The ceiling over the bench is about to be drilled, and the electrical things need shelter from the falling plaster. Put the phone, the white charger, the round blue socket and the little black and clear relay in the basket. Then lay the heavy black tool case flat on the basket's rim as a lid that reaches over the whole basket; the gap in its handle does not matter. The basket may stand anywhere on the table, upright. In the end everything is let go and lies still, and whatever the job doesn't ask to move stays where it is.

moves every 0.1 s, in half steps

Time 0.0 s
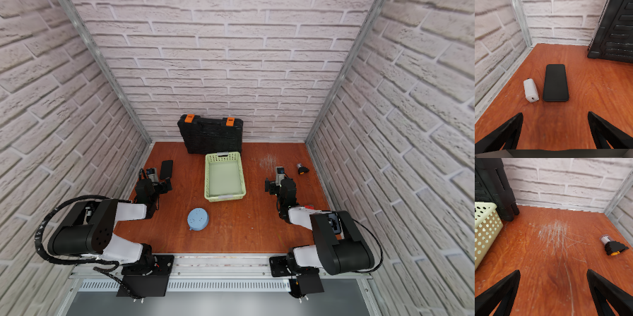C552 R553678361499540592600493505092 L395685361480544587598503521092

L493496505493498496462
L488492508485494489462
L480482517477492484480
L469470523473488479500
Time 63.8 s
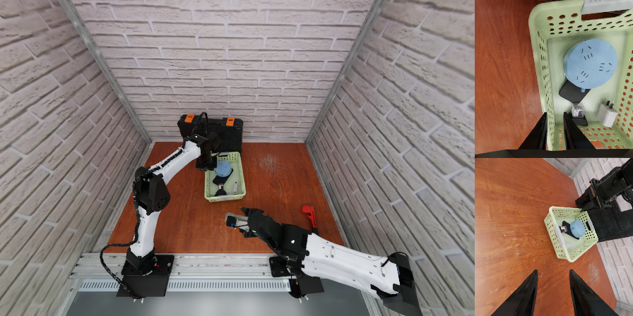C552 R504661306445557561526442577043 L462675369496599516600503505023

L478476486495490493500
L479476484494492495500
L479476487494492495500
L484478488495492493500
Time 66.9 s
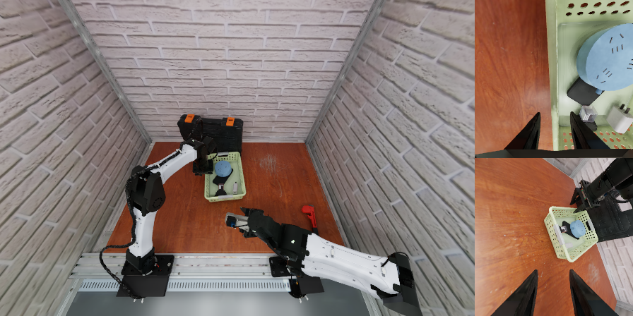C552 R504661306445557561526442577043 L458682366498599511600501510042

L503518506
L502514507
L505506510
L505500510
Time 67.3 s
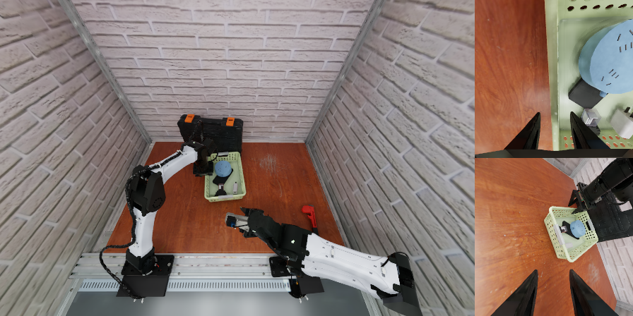C552 R504661306445557561526442577043 L458685366498599511600501510042

L503500508
L502500507
L503500506
L502500504
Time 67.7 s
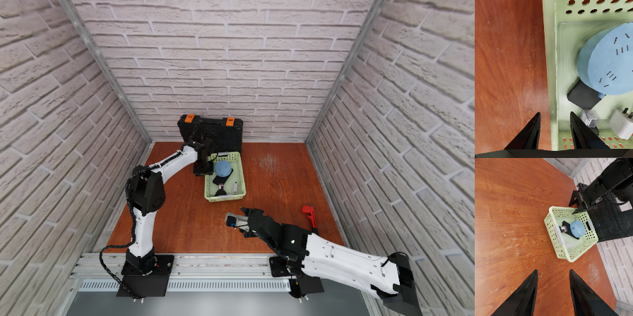C552 R504661306445557561526442577043 L458685367498599512600501510042

hold
hold
hold
hold
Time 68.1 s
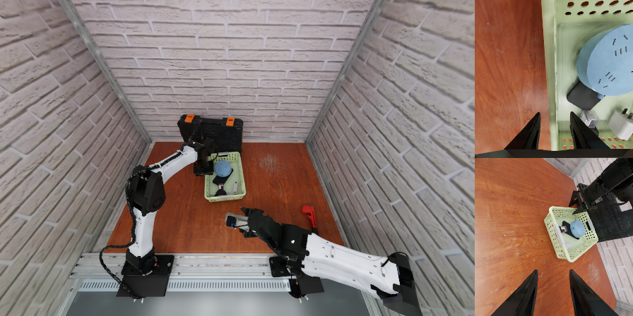C552 R504661306445557561526442577043 L458685367498599513600500510042

L500500500499500501460
L499500499499500501460
L500498500500500500480
L500500500500500500491
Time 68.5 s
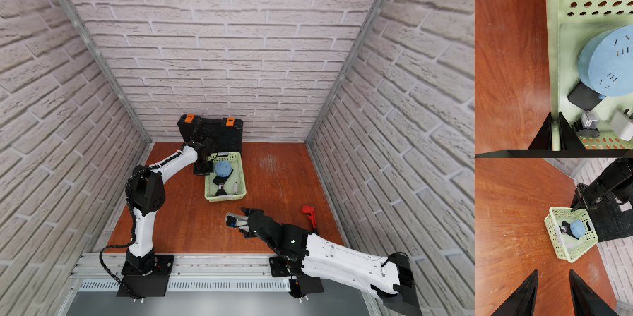C552 R504661306445557561526442577043 L458685367498599513599501510010

L500500500500500500491
L500500500500500500491
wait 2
L498498487
L496498478500498500491
L492498461500492500491
L489496447499486501491
L486496431496476502491
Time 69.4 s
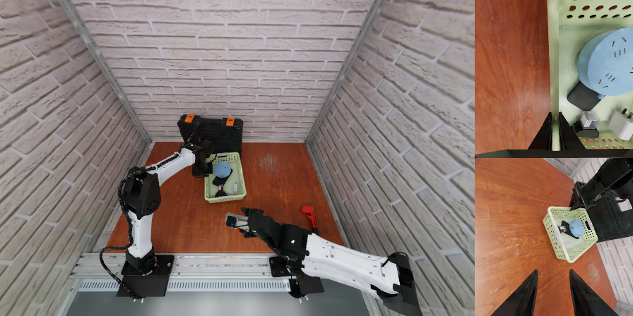C552 R504661306445557561526442577043 L457685364499599515599498514010

L486496423494468503491
L487496437493474505491
L484496443493468505491
L482496449495462506491
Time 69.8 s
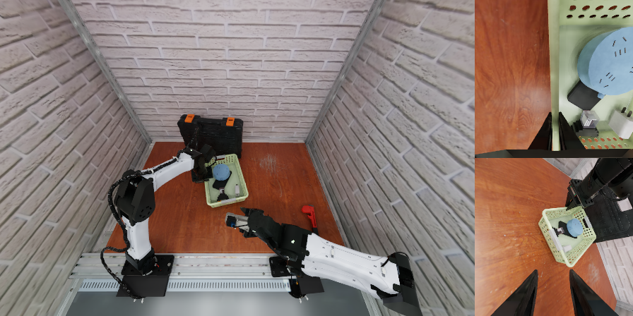C552 R504661306445557561526442577043 L458685357499599515597497525009

L478496453495464506491
L475496456493458507491
L474496460495454509491
L471496463495460509491
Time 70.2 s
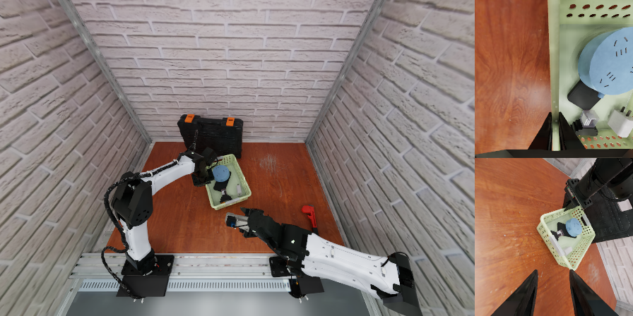C552 R504661306445557561526442577043 L460685353499599514593496536009

L466496464495452509491
L461496465493446510491
L463496467493440510491
L462496468493436510491
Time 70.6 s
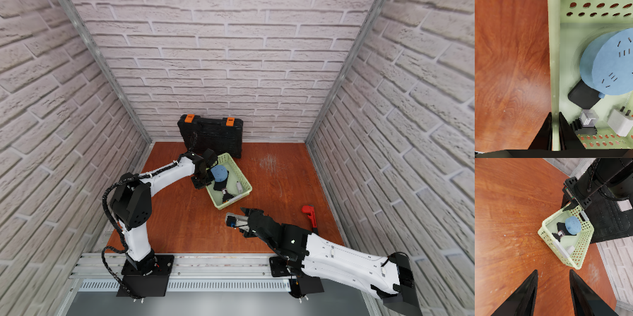C552 R504661306445557561526442577043 L460685351498599513586495552009

L462496471495434512491
L462496471495434512491
L462496474495434512491
L463498475494434513491
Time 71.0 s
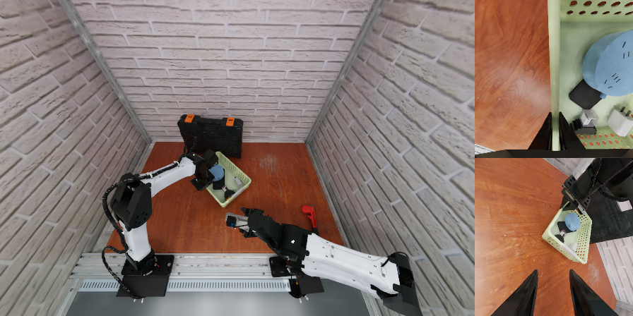C552 R504661306445557561526442577043 L459685349496599511571496570009

L463496478494434513491
L465496479494432513491
L465498482494434513491
L468500485494434513491
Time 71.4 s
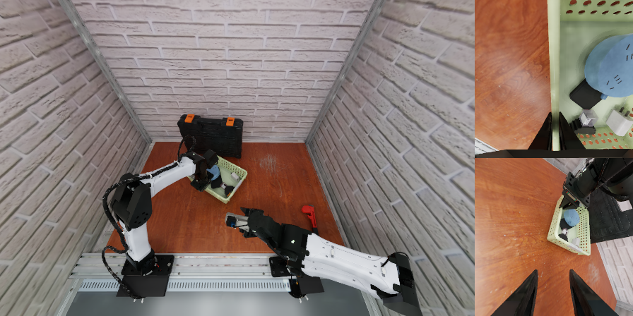C552 R504661306445557561526442577043 L458684348494599509554496584009

L470504486492436512491
L471504487492438512491
L471504485492444512491
L469504483492448512491
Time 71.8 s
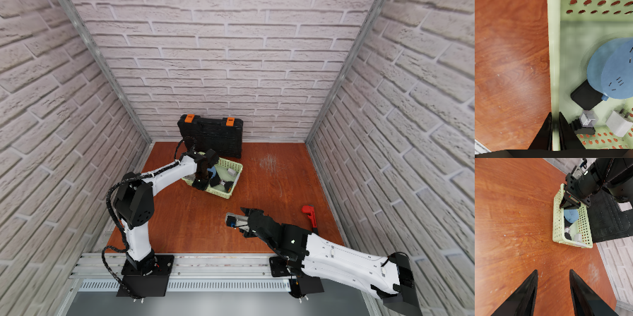C552 R504661306445558561526442577043 L458684348492599507535496594009

L469504483489454512491
L471504485489460512491
L471504485489468512491
L471506482491474510492
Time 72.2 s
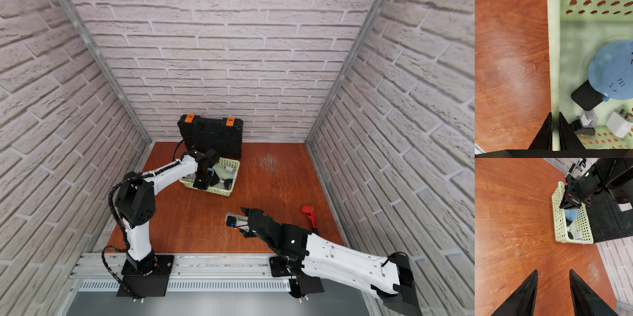C552 R504661306445558561526442577043 L458684349491599506523496597009

L471504482491478510492
L471506482489480512492
L471506482489482512492
L471504482489484512492
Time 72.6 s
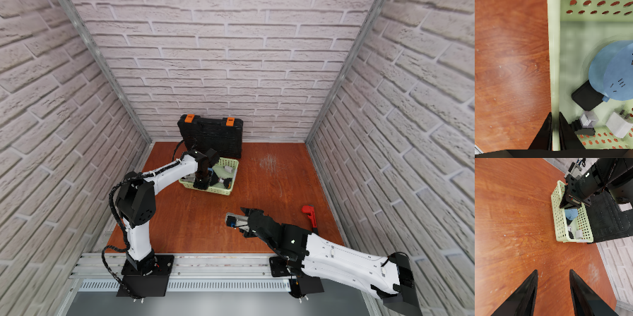C552 R504661306445558561526442577043 L458684349490599505518496598009

L472504483491488510492
L475506483492492509492
L478506486492496509491
L485506487493500507491
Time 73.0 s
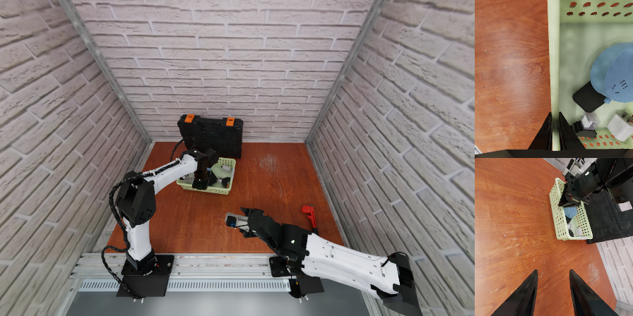C552 R504661306445558561526442577043 L456684348488599503513498599009

L489504488493502505491
L491504489494502503491
L491504489494502503491
L492504490494502503491
